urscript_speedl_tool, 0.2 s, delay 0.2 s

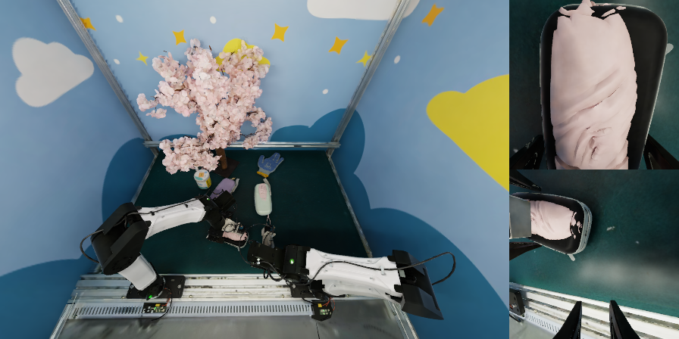R 16 717 146, -41 87 29, 89 45 -10, 27. L -118 769 257, 20 98 -5, -27 1 -96, 89. Camera 803, 1 78 63, 100 -2 0

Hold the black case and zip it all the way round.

speedl(in_tool([0.000, 0.000, 0.000, 0.00, 0.00, 0.00]), a=5) # right
rq_move(177) # right
speedl(in_tool([-0.044, 0.004, -0.031, -0.03, 0.62, 0.00]), a=5) # left
rq_move(0) # left
